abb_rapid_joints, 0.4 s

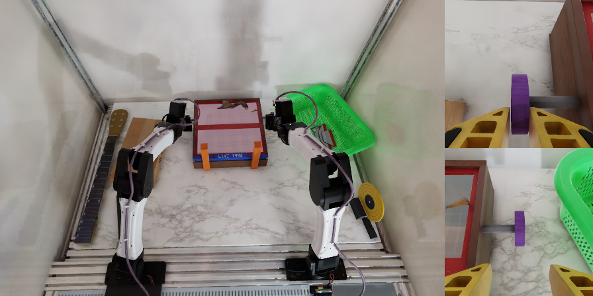R joints 12 119 90 -13 8 6, 564 -226 119, 74 -2 -68, 0 -100 3, 44. L joints -14 133 102 -13 -10 -10, 602 178 77, 73 -1 -69, 0 -100 1, 12. Camera -104 1 986, 52 0 -85, -2 -100 -1
T_ROB_R: MoveAbsJ [11.7,119.5,89.7,-13.1,8.4,6.1], vmax, fine, tool0;
T_ROB_R: g_MoveTo 44.0;
T_ROB_L: MoveAbsJ [-13.7,132.9,102.3,-13.4,-10.4,-9.7], vmax, fine, tool0;
T_ROB_L: g_MoveTo 12.1;

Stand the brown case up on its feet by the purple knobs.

T_ROB_R: MoveAbsJ [10.4,121.1,90.8,-12.8,5.3,5.2], vmax, fine, tool0;
T_ROB_R: g_MoveTo 44.4;
T_ROB_L: g_MoveTo 0.0;
